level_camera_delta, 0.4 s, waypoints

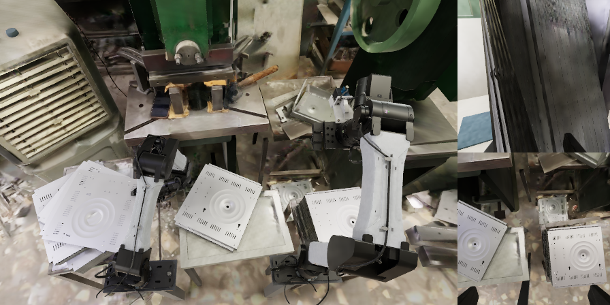R 282 565 408, -2 89 46, 100 0 4, 95. L -346 949 410, -94 31 -15, 31 95 2, 50. Camera 880, 1 84 54, 100 -1 0

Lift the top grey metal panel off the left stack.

L524523496508495494499
